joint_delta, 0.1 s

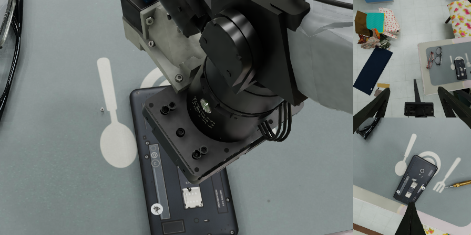R joints 34 97 68 -51 -2 0, 276 -70 78, 11 11 -99, 56 -83 -3, 2. L joints 14 77 98 -83 6 10, 278 311 308, 47 1 -88, 3 -100 1, 92. Camera 6 1 682, 43 -8 -90, -4 -100 7

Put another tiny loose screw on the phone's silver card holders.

R526468471509518515498
